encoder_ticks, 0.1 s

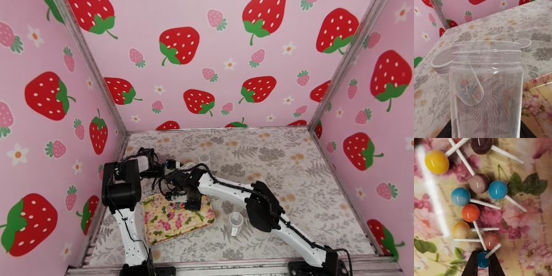R joints 60 148 132 -68 0 -25, 267 148 22, 7 10 -99, 99 -10 6, 13. L joints 6 124 76 -39 73 104, 397 186 90, 12 -95 -28, -96 -3 -29, 54. Camera -104 77 866, 68 0 -74, -3 -100 -2
2730,3732,3555,1279,2052,1760,13,2118,3456,2917,1601,2880,3233,54

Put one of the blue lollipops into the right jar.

2730,3724,3549,1277,2052,1761,5,2118,3456,2917,1601,2880,3233,14
